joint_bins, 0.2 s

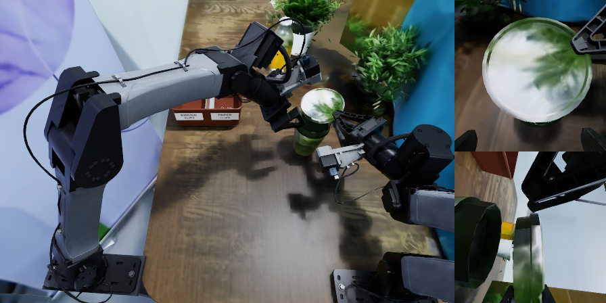R joints -1 75 13 56 -36 -102, 329 -219 171, 82 57 -8, -2 17 99, 21. L joints -44 121 102 -29 24 24, 359 -125 164, 17 -72 -67, -97 -23 0, 91. Camera -70 -8 644, 53 6 -84, 6 -100 -3

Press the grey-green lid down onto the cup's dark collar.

128 128 128 128 128 128 50 127 132 132 128 128 128 254
